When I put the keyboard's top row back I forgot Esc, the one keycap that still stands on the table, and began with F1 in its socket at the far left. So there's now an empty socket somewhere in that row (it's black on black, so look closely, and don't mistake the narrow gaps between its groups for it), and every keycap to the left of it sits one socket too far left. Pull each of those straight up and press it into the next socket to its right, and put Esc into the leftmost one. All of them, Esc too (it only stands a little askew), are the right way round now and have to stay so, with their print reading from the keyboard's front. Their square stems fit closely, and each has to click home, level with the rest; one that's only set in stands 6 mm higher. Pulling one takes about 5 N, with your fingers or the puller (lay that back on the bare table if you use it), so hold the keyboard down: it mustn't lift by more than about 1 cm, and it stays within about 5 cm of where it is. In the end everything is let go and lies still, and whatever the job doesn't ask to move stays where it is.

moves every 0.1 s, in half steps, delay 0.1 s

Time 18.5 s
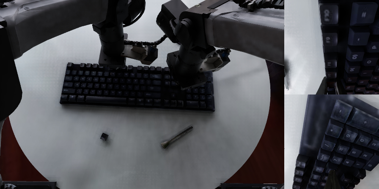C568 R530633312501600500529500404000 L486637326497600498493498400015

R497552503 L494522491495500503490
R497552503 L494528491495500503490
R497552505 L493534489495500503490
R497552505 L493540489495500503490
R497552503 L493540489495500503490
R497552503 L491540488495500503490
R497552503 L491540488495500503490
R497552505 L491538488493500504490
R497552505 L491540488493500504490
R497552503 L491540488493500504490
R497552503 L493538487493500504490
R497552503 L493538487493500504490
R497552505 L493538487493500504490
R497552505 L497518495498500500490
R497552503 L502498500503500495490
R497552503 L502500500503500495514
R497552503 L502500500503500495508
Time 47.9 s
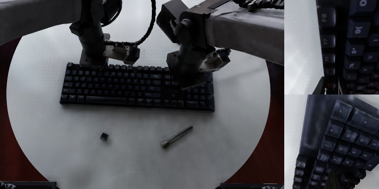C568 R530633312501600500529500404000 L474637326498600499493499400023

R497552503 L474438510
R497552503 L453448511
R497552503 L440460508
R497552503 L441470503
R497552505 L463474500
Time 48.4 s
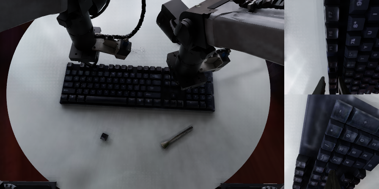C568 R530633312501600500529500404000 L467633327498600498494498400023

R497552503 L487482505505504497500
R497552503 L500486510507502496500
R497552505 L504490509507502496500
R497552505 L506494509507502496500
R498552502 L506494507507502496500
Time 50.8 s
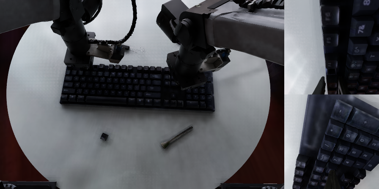C568 R530633312501600500529500404000 L464637327499600500493500400023

R497552503 L500494498
R497552503 L500496498
R497552505
R497552505
R497552505
R497552503 L498500498498500500477
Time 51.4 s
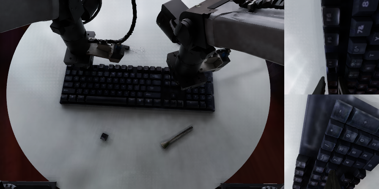C568 R530633312501600500529500404000 L464637328499600500493500400023

R497552503 L498500498500500500477
R497552503 L500500500500500500486
R497552505 L500500500500500500486
R498552502 L500500500500500500486
R497552505 L500482500
R497552503 L500466500
R497552503 L500458500
R497552503 L500450500
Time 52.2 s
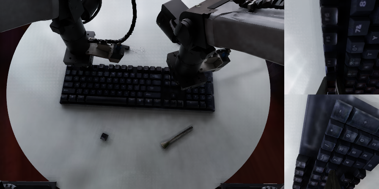C568 R530633312501600500529500404000 L464636327499600500493500400015

R497552505 L500458500
R497552503 L500478500
R497552505 L507498496
R499552504 L518506498
R497552503 L517506502
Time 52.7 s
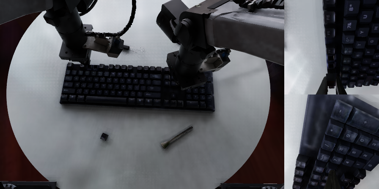C568 R530633312501600500529500404000 L464630327500600500493500400015

R497552503 L521510503
R497552503 L519516504
R497552503 L519518504
R497552503 L517522502
R499552504 L511528502
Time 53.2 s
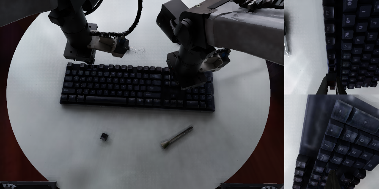C568 R530633312501600500529500404000 L468628327500600502492502400015

R497552505 L507534503497496503490
R497552503 L503536503497496503490
R497552503 L502538502
R497552503 L502536502495496503490
R497552503 L500536498495496503490
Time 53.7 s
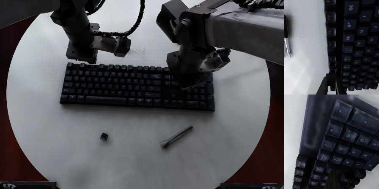C568 R530633312501600500529500404000 L469629328501600503492503400015

R497552503 L500536498495498503490
R497552503 L500534498495498503490
R499552504 L500532498495498503490
R497552505 L499530496495498503490
R497552503 L499520496
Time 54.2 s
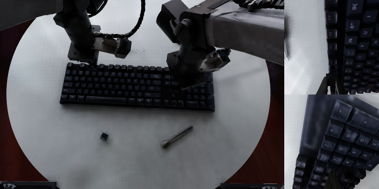C568 R530633312501600500529500404000 L469631328500600502492502400015

R497552503 L500506500
R497552503
R497552505
R497552505
R498552502 L500500500
R497552503
R497552503 L497510497497500503490
R497552503 L497518495495500503490
R497552505 L496522493493500504490
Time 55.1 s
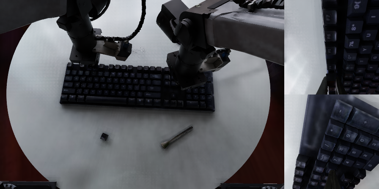C568 R530633312501600500529500404000 L469634327499600500493500400015

R497552505 L497520495493500504490
R497552503 L497514495495500503490
R497552503 L496520493493500504490
R497552503 L496526491491500504490
R498552502 L493530489491500504490
R498552502 L493528489491500504490
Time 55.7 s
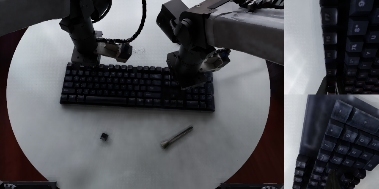C568 R530633312501600500529500404000 L469636327498600498493498400015

R497552503 L493522489491500504490
R497552503 L495522487491500504490
R497552503 L495522487491500504490
R497552503 L493522487493500504490
R497552505 L493522487493500504490
R499552504 L493522487493500504490
R497552503 L495522487493500504490
R497552503 L495522487493500504490
R497552503 L497510495500500500490
R497552505 L500498500505500497490
R497552503 L500498500505500497514
R498552502 L500500500505500497508
R497552503 L500500500504500499506
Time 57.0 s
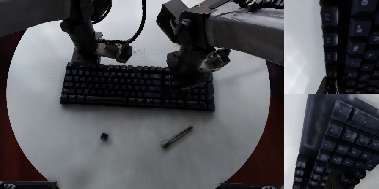C568 R530633312501600500529500404000 L469637327499600499494499400020

R497552505 L501494504
R497552503 L501494504
R497552503 L501494504
R497552503 L501494504
R497552505 L501474504
R498552502 L500454502
R497552503 L497442507
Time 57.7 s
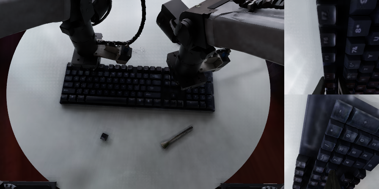C568 R530633312501600500529500404000 L469637326499600499494498400023

R497552503 L494430510
R497552503 L474438512
R497552505 L453448509
R497552505 L438462506
R497552505 L435472503
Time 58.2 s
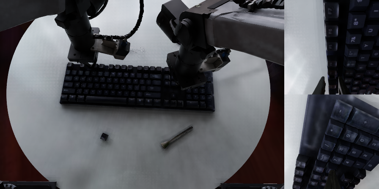C568 R530633312501600500529500404000 L468633327499600499494499400023

R497552503 L455476500504506499500
R497552503 L479484505506508499500
R497552503 L494486508508506498500
R498552502 L498492509508506498500
R497552505 L500494508506504499500
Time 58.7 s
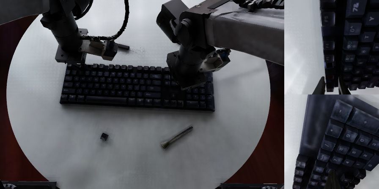C568 R530633312501600500529500404000 L460634327498600497495497400023

R497552503 L500494508506504499500
R497552503 L500496508506504499500
R497552503 L497502503
R497552505 L497504503
R497552505 L497504503
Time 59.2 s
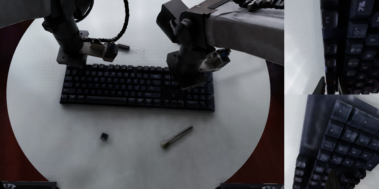C568 R530633312501600500529500404000 L460636327499600499495499400023

R497552503 L499498504
R497552503 L499494504
R497552503 L497492505
R498552502 L497492505
R497552505 L497492505
R497552505 L499492504
R497552503 L499492504
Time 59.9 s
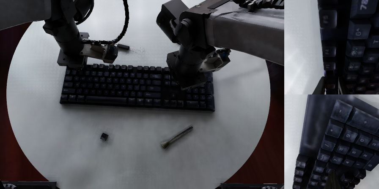C568 R530633312501600500529500404000 L460637327499600499494499400023

R497552503 L499492504
R497552503 L499492504
R497552503 L499492504
R499552504 L499492504
R497552503 L498492502
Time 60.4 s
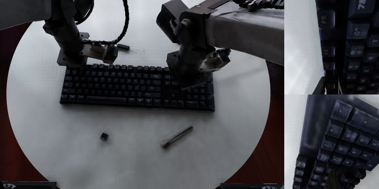C568 R530633312501600500529500404000 L460637327499600499493499400023

R497552503 L498492502
R497552503 L498494502
R497552503 L498494502
R497552503 L500496500
R497552505
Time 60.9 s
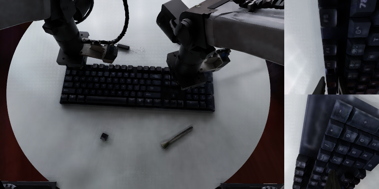C568 R530633312501600500529500404000 L460637328499600500492500400023

R497552505
R497552503
R497552503
R497552503
R499552504 L500500500500498498477
R497552503 L500500500500498498477
R497552505 L500500500500498498486
R497552503 L500500500500500498486
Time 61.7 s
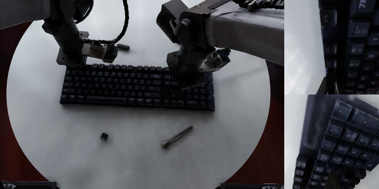C568 R530633312501600500529500404000 L460637328499600500493500400015

R497552503 L500500500500500500486
R497552503 L500484500
R497552505 L500468500
R497552503 L500458500
R497552503 L500450500
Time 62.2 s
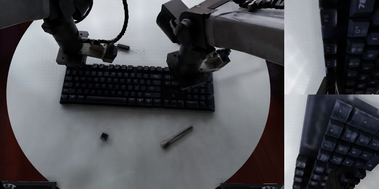C568 R530633312501600500529500404000 L460636328499600500493500400015

R497552503 L500456500
R497552503 L500472498
R499552504 L509496494
R497552503 L517506494
R497552503 L520506497
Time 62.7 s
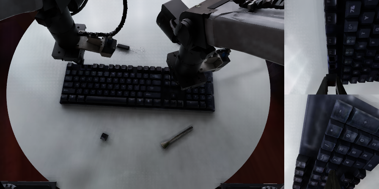C568 R530633312501600500529500404000 L460630328500600502493502400015

R497552503 L522508499
R497552503 L526514498
R499552504 L526518496
R497552505 L524520497494500501490
R497552503 L518526496495500503490
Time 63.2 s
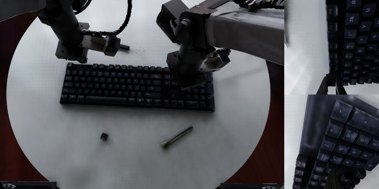C568 R530633312501600500529500404000 L463629328500600503493503400015

R497552503 L512530497495500503490
R497552503 L509532496493500504490
R497552503 L509536496493500504490
R497552503 L509534496493500504490
R497552503 L509530496495500503490
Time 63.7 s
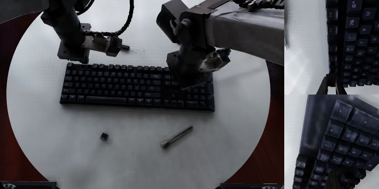C568 R530633312501600500529500404000 L464629328500600503493503400015

R498552502 L509528496
R498552502 L509528496
R497552503 L507528494495502503490
R497552503 L505524495495500503490
R497552503 L501516496
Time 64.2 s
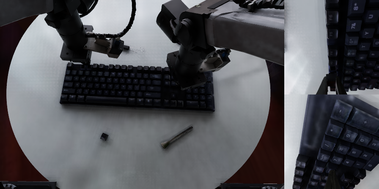C568 R530633312501600500529500404000 L465632328500600502493502400015

R497552505 L500506498
R497552505
R497552503
R497552503 L498502498
R497552503 L498504498
R497552505 L497512497496502501490
R497552505 L496520493493502504490
R497552503 L496522493493502504490
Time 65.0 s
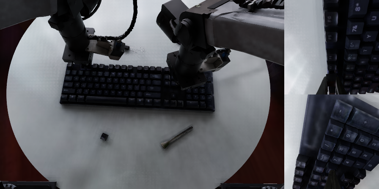C568 R530633312501600500529500404000 L465634327499600500494500400015

R497552503 L497520495493500504490
R497552503 L497514495
R497552505 L496520493493502504490
R498552502 L496526491491502504490
R497552503 L494532491491502504490
R497552503 L493528489491500504490
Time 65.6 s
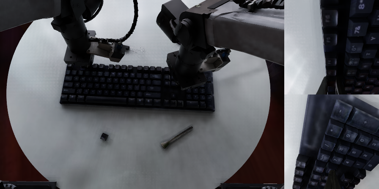C568 R530633312501600500529500404000 L465636327498600498494498400015

R497552505 L493524489491502504490
R497552503 L493522489491502504490
R497552503 L493522489491502504490
R497552503 L493522489491502504490
R497552503 L493522489493502504490
R497552505 L493522489493502504490
R497552503 L493522489493502504490
R498552502 L493522489493502504490
R497552503 L497510495500502500490
R497552503 L500498500505502497490
R497552503 L500500500505502497514
R498552502 L500500500503502497508
R497552505 L500500500503502497506
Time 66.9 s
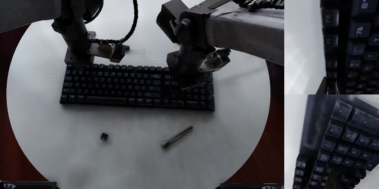C568 R530633312501600500529500404000 L465637327498600499494499400020

R497552503 L500494502
R497552503 L501494504
R497552503 L501494504
R498552502 L501494504
R497552505 L500474502
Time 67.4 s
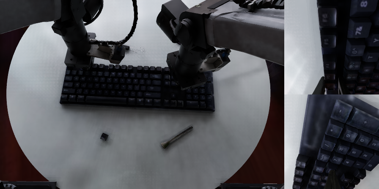C568 R530633312501600500529500404000 L465637327498600499494499400023

R497552503 L500454502
R497552503 L497444503
R497552503 L491434504
R498552502 L473444506
R497552505 L454458504
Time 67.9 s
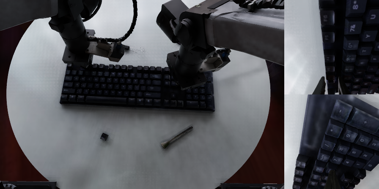C568 R530633312501600500529500404000 L464633327499600500492500400023

R497552503 L436472507
R497552503 L431480502
R497552503 L452484497
R497552505 L460490495
R497552503 L466492494
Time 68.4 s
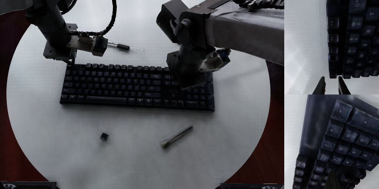C568 R530633312501600500529500404000 L454631329499600501494501400023

R498552502 L470492495
R497552503 L482494500
R497552503 L495498503
R497552503 L500504502
R497552505 L502508502
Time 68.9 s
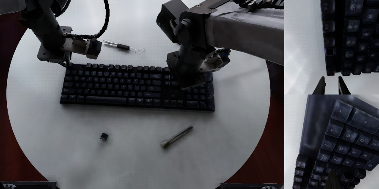C568 R530633312501600500529500404000 L450632328499600500493500400023

R497552503 L503506503
R497552503 L503508503
R497552503 L502510502
R497552505 L502514500
R499552504 L502518498
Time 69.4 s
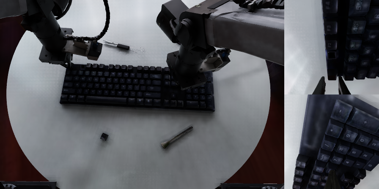C568 R530633312501600500529500404000 L450635328500600502493502400023

R497552505 L502514498
R497552503 L500510498
R497552503 L500508498
R497552503 L499508496
R497552503 L501508494
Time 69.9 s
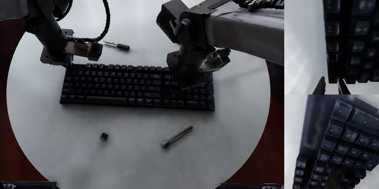C568 R530633312501600500529500404000 L450636329500600503493503400023

R497552503 L501508494494500501500
R497552505 L501508494
R497552503 L499506494
R497552503
R497552503 L500496500
R497552505 L502496502
